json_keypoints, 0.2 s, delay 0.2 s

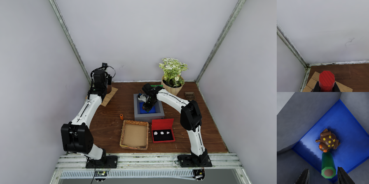R 364 -12 100, 12 16 -98, 76 -65 -2, 45. L 499 304 348, 96 15 -25, 8 -96 -27, 17. Camera -121 62 873, 65 0 -76, -1 -100 -1
{"right": {"points": [349.8, -32.1, 217.8, 339.8, 8.7, 100.8, 388.9, -33.7, 99.8]}, "left": {"points": [383.9, 286.0, 377.7, 500.1, 286.1, 342.4, 497.1, 321.9, 352.6]}}

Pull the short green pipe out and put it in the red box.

{"right": {"points": [355.5, -29.2, 199.9, 342.6, 6.6, 81.5, 391.7, -36.9, 81.2]}, "left": {"points": [383.9, 286.0, 377.7, 499.4, 294.5, 344.8, 497.8, 313.6, 350.3]}}
